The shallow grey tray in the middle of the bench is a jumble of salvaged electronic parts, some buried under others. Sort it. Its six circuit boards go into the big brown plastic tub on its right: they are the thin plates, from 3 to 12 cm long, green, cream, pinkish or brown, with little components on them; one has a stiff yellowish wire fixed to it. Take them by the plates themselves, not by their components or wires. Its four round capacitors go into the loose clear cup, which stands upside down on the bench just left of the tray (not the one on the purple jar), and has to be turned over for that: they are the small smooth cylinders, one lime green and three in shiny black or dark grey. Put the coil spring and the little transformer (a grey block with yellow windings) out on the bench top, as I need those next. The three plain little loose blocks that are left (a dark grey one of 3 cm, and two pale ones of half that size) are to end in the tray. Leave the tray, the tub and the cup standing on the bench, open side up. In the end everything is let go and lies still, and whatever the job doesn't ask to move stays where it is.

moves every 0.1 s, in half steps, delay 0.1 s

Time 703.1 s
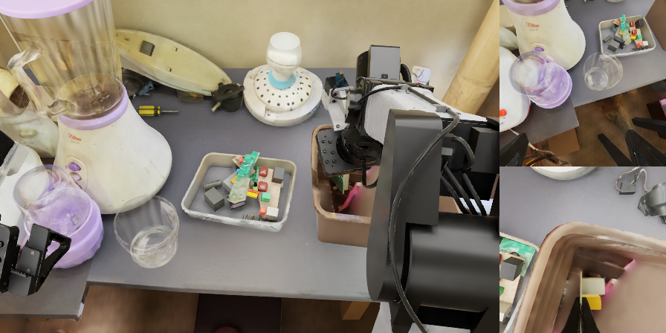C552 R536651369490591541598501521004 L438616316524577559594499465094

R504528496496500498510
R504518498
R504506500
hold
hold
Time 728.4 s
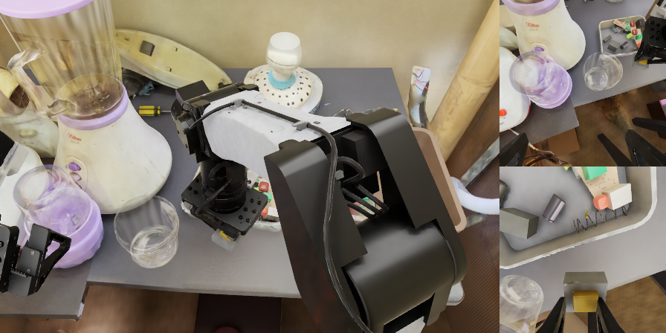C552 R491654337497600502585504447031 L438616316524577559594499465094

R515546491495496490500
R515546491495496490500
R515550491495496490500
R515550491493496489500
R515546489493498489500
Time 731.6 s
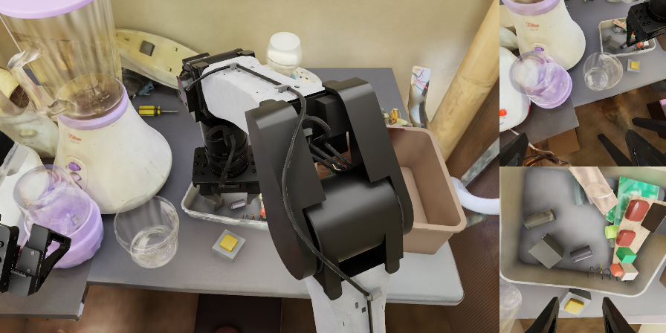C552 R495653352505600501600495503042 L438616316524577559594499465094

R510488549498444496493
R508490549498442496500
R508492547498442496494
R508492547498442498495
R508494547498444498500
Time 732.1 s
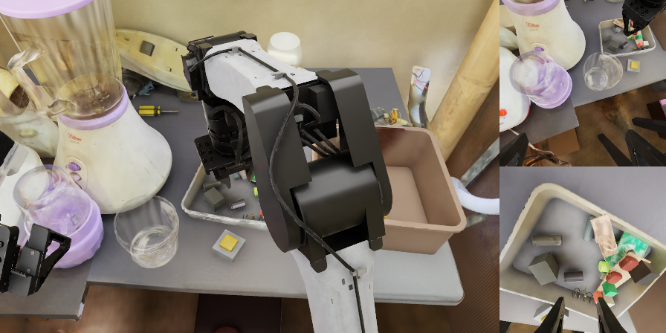C552 R496654362507600503593492537032 L438616316524577559594499465094

R508494545500448498500
R507494533500460498500
R504496526500470500500
R502498524500478500500
R502500524500484502500
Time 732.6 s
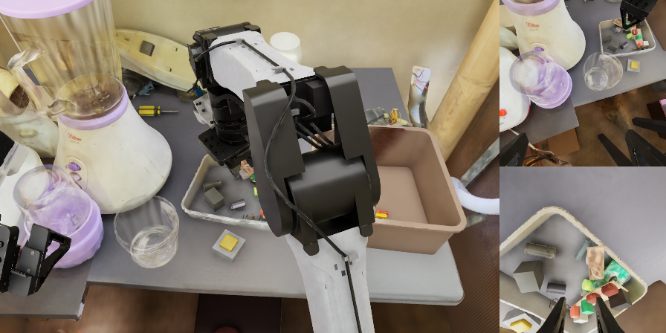C552 R498654369509600504580491560030 L438616316524577559594499465094

R502500522500488502500
R502500522500490502500
R502498522500490502500
R502498520500492502500
R501496514
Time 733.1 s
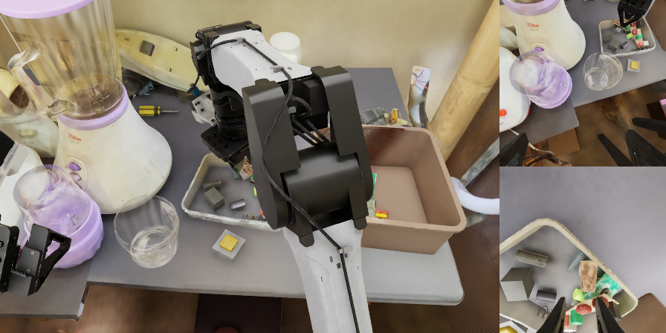C552 R498656372509599504574490566030 L438616316524577559594499465094

R501492508
R499490506
R499490506
R497490506
R497490508
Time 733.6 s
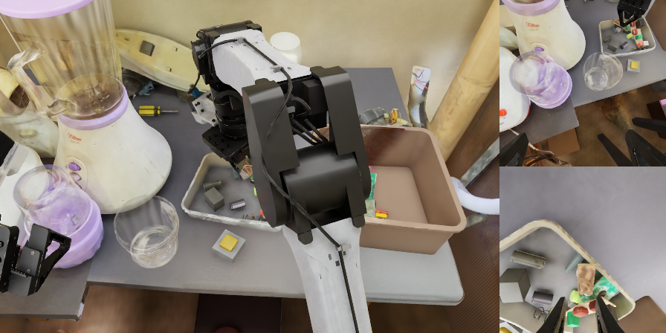C552 R499657373509599504573490568030 L438616316524577559594499465094

R497492506
hold
hold
R496502498
hold
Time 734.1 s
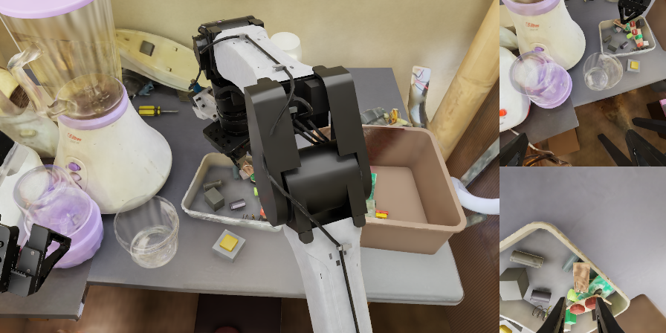C552 R499655374509599505573490567030 L438616316524577559594499465094

hold
hold
hold
hold
hold
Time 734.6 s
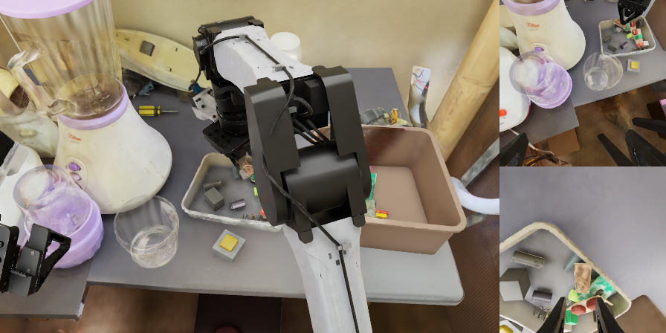C552 R499656374508600504573491567030 L438616316524577559594499465094

R504512500
R506522499
R508534501
R508544499
R506540501
R506536501
R504528500
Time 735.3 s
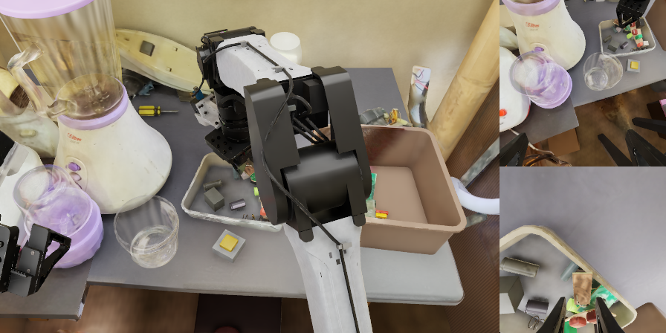C552 R499660374508600505574491567030 L438616316524577559594499465094

R504520500
R504516498
R504516496
R505516494500500500495
R505512494500500500495
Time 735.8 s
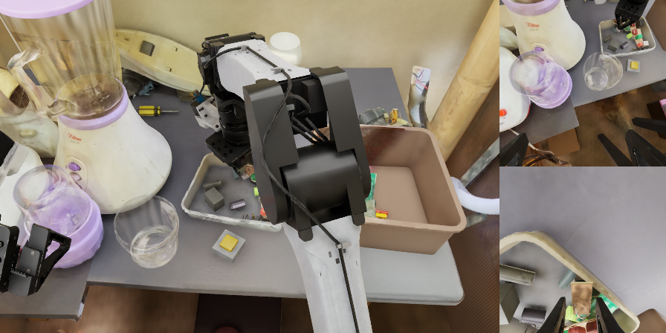C552 R499662374508600505574491567029 L438616316524577559594499465094

R502504498500500500494
R500496504502500500494
R500494504502500500494
R500494504502500500494
R500494504502500500494
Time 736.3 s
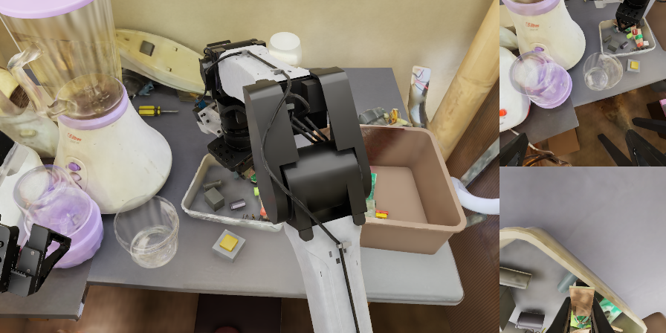C552 R500664373508600504574491567018 L438616316524577559594499465094

R500494502502500500494
R500494502502500500494
R500494502502500500495
R500494502502500500495
R500484502502500500507
R500472502
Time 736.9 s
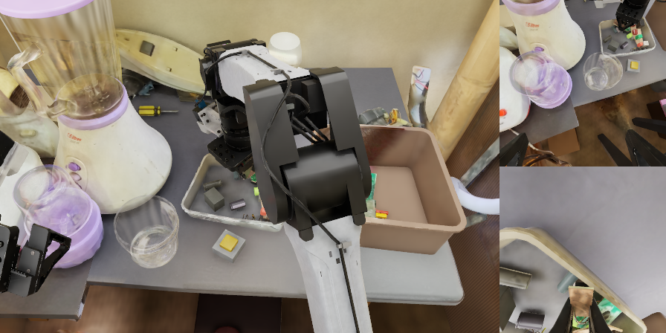C552 R500664373508600504574491567016 L438616316524577559594499465094

R500444502
R500416502
R500428498
R503450492
R505472484
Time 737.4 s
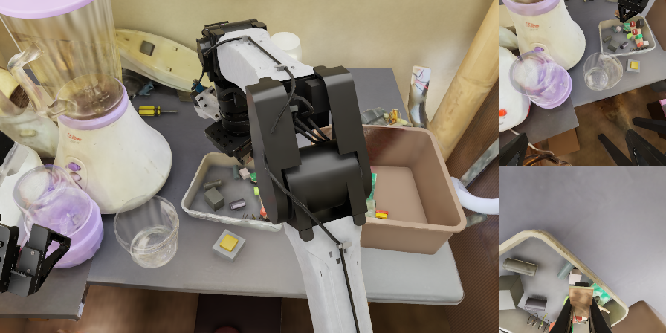C552 R499657375508600506574490567016 L438616316524577559594499465094

R505480488
R503478494
R502478496
R500480498
R500482500
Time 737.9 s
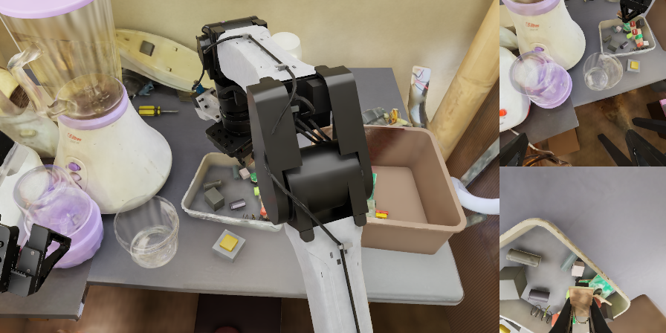C552 R500656374509600504574491567016 L438616316524577559594499465094

R500486502
R500494502
hold
R500504500
hold
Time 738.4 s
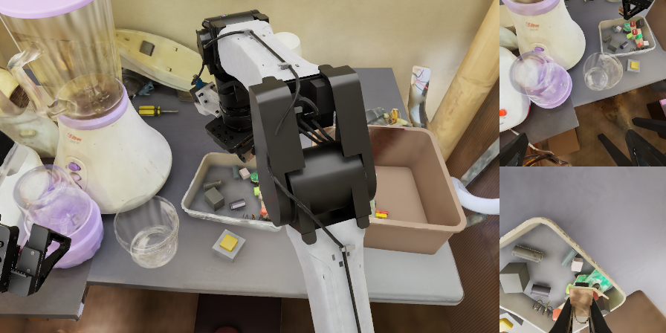C552 R500653374508600505574491567016 L438616316524577559594499465094

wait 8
R510472495498502500500
R519440492496504502500
R544410482492506503500
R563396469488508503500
R577416450482508502500
R579436441480508502500
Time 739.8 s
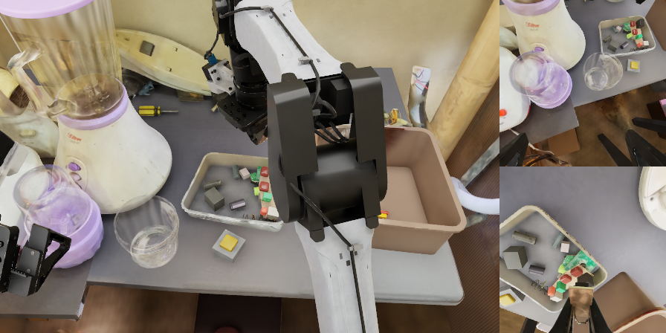C552 R507641374507600504577492564016 L438616316524577559594499465094

R570458440480504504500
R567478444482504504500
R569492446482504504500
R571502444482504504500
R573512448483504507500
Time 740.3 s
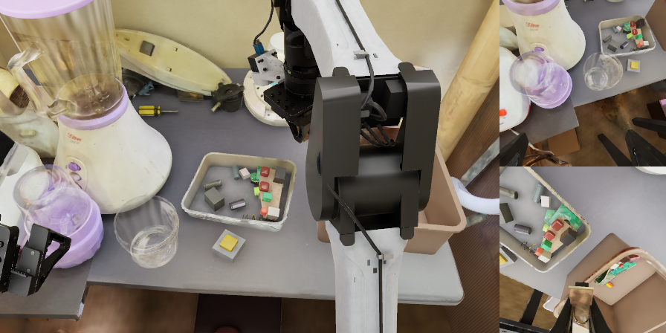C552 R523633366506600495581498559016 L438616316524577559594499465094

R573516448483504507500
R570518452485504507500
R568524458487504507500
R566530460487502507500
R561534463489502507500
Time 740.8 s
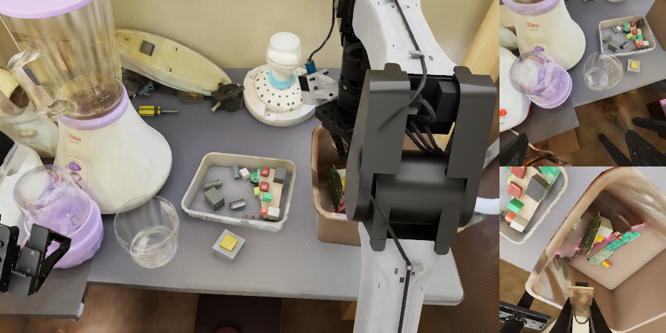C552 R540637357503599485585506553016 L438616316524577559594499465094

R557546467490502505500
R551554468492502505500
R547558472492502505500
R542566478492504505500
R536568483492504505500
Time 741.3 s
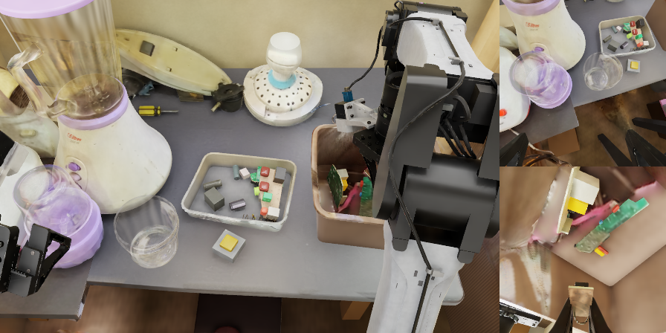C552 R552645351499598479587511548016 L438616316524577559594499465094

R527572484490502505500
R517570485488500505500
R509568485488500505500
R503562484490498503500
R501556486490498503500
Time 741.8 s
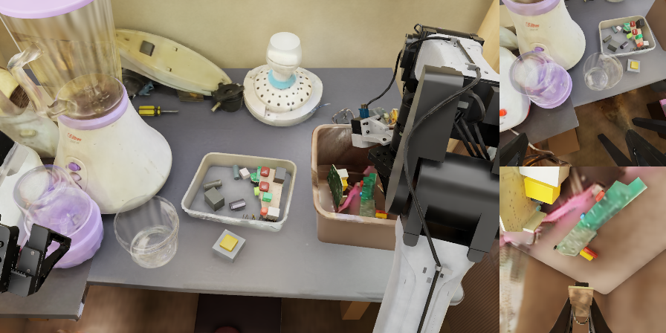C552 R558653350497597478588513545016 L438616316524577559594499465094

R499552486490498503500
R501546486490500503500
R500546482490500503500
R500546482490500503500
R498548482490498503500
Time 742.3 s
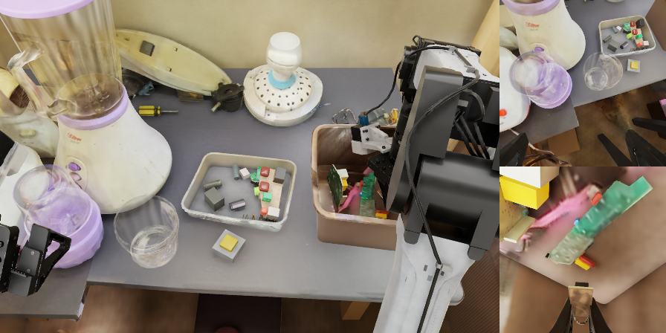C552 R559658350497598478588512545016 L438616316524577559594499465094

R496542482490498503500
R496538482488498503500
R496534482488498503500
R496532482488500503500
R496530482490500503500
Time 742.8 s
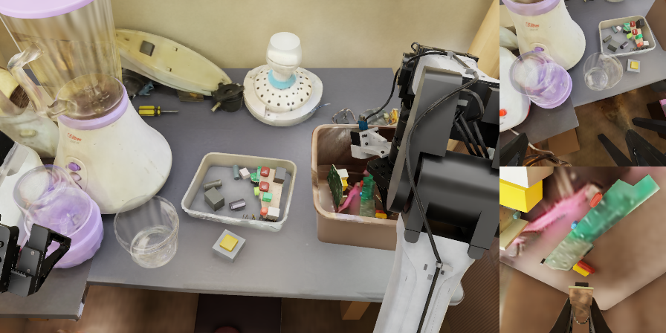C552 R559660350497598478588512545016 L438616316524577559594499465094

R496530482490500503514
R495526484490500503514
R497516490492500501509
R499506494
hold
